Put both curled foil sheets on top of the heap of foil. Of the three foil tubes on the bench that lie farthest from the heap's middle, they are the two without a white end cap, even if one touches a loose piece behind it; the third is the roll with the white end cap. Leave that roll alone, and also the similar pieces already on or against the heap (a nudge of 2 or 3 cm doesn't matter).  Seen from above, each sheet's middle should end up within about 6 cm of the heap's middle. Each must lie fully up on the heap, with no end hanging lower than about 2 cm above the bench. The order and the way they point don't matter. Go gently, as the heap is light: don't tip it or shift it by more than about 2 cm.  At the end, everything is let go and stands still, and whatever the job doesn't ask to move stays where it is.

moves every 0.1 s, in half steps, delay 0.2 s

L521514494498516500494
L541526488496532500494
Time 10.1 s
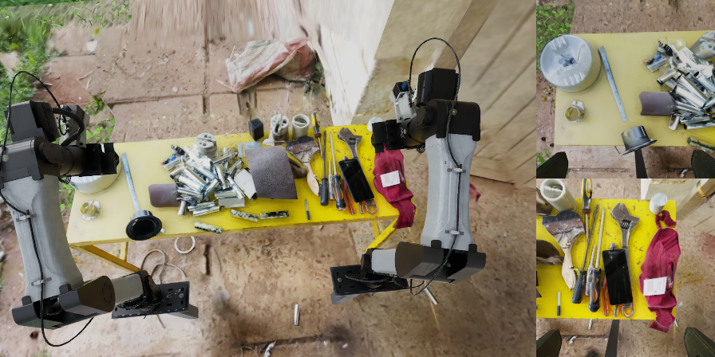C563 R573665359497590544599499511092 L398662345495587549600501508091

L558534483498548500492
L568526482502556500494
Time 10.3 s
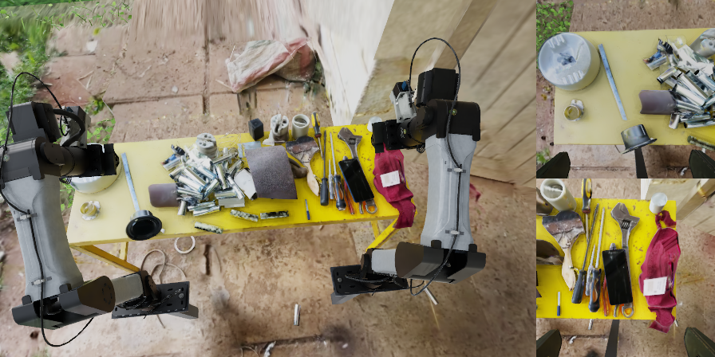C563 R573665359497590544599499511092 L399665344497588547600501505087

L572524482504560500492
L574524484504562500494
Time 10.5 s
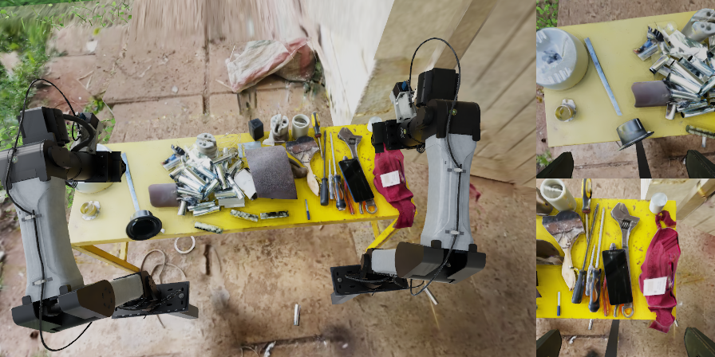C563 R573665359497590544599499511092 L404668342503589545600501493081

L572528484502562500492
L572528484502560500494
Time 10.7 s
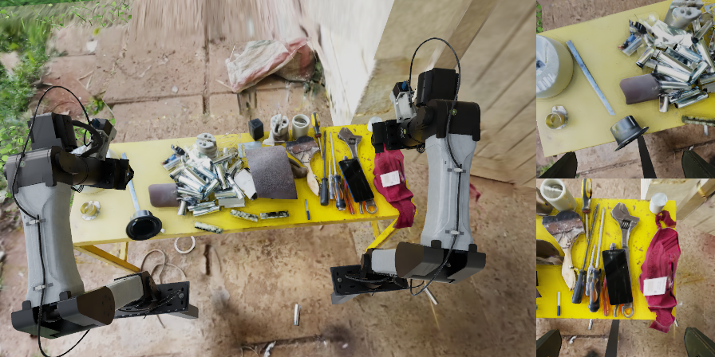C563 R573665359497590544599499511092 L410672340511590542597500475075

L572528482504560500492
L570526482504560498494
